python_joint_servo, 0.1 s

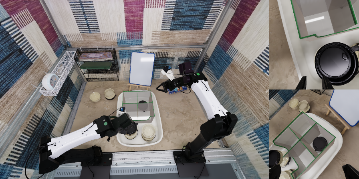R joints 9 93 101 -61 -38 -16, 374 -142 308, 35 69 -64, 68 -65 -33, 92. L joints -63 62 57 -64 -23 -44, 162 131 180, 48 -12 -87, -26 -97 -1, 26. Camera -138 43 891, 64 0 -77, -3 -100 -2
right.servo_j([0.159, 1.623, 1.756, -1.071, -0.672, -0.286])
right.gripper.move(0.092)
left.servo_j([-1.107, 1.087, 0.986, -1.109, -0.402, -0.770])
left.gripper.move(0.026)

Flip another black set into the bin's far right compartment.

left.servo_j([-1.102, 1.086, 0.981, -1.103, -0.399, -0.765])
